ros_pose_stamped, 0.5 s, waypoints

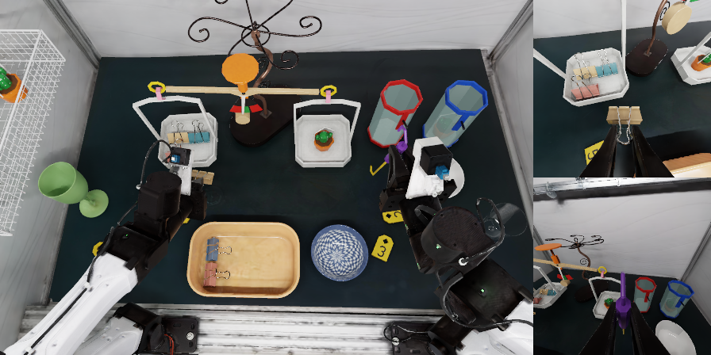R 287 -178 320, 99 15 -9, 15 -99 0, 14. L 308 211 141, 76 -14 -64, -18 -98 0, 17. Camera 9 0 876, 39 7 -92, 2 -100 -7
right_pose: {position: {x: 0.2872, y: -0.1779, z: 0.3196}, orientation: {x: -0.735, y: -0.054, z: -0.674, w: 0.051}}
right_gripper: {position: 0.0143}
left_pose: {position: {x: 0.3079, y: 0.2110, z: 0.1406}, orientation: {x: 0.901, y: -0.083, z: 0.425, w: 0.039}}
left_gripper: {position: 0.0168}

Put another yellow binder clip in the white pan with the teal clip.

right_pose: {position: {x: 0.2873, y: -0.1779, z: 0.3197}, orientation: {x: -0.734, y: -0.054, z: -0.675, w: 0.051}}
right_gripper: {position: 0.0000}
left_pose: {position: {x: 0.3359, y: 0.2226, z: 0.1608}, orientation: {x: 0.885, y: 0.013, z: 0.465, w: 0.003}}
left_gripper: {position: 0.0095}
